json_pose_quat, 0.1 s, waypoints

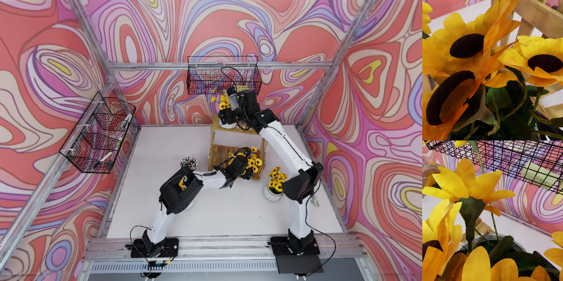R 506 -24 352, 76 39 -52, 46 -89 0, 86. L 378 -130 84, 65 -53 -54, -64 -77 -1, 86. Camera -115 60 897, 63 -1 -77, -1 -100 0
{"right": {"position": [0.506, -0.024, 0.352], "rotation": [0.116, -0.847, -0.204, -0.477], "gripper": 0.086}, "left": {"position": [0.378, -0.130, 0.084], "rotation": [0.156, 0.826, -0.301, 0.451], "gripper": 0.086}}

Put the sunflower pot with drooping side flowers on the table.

{"right": {"position": [0.454, -0.054, 0.382], "rotation": [0.122, -0.834, -0.204, -0.498], "gripper": 0.079}, "left": {"position": [0.348, -0.104, 0.115], "rotation": [0.160, 0.822, -0.296, 0.459], "gripper": 0.080}}
